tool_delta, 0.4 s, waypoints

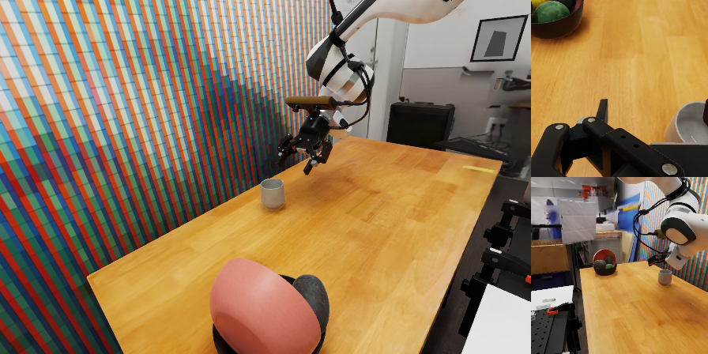R 44 288 625, -56 57 -61, -73 2 68, 87. Camera 424, -4 44 90, 100 8 0

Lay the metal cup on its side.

R457545492494490504499
